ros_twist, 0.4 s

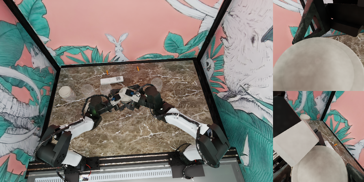R 319 19 249, 50 82 -28, 86 -42 30, 90. L 337 26 203, 50 -86 -11, -84 -45 -31, 84. Camera -82 -28 992, 49 -1 -87, -6 -100 -2

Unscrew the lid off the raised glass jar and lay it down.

right_twist: {linear: {x: -0.002, y: 0.002, z: -0.002}, angular: {x: 0.00, y: 0.00, z: 0.00}}
right_gripper: {position: 0.065}
left_twist: {linear: {x: -0.001, y: 0.000, z: -0.002}, angular: {x: 0.00, y: 0.00, z: 0.00}}
left_gripper: {position: 0.065}
